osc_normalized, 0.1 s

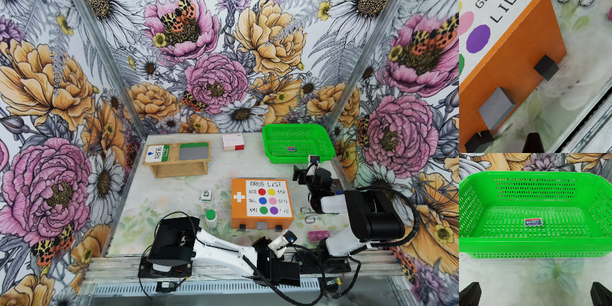R 390 -317 117, 95 -6 -31, -5 -100 3, 95. L 61 -92 107, 68 -30 -67, -66 -64 -39, 0. Camera -155 65 881, 65 -2 -76, -2 -100 0

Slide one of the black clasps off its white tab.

[0.000, 0.000, 0.000, 0.000, 0.000, 0.000, -1.00, 0.008, -0.008, -0.011, 0.000, 0.000, 0.000, 1.00]
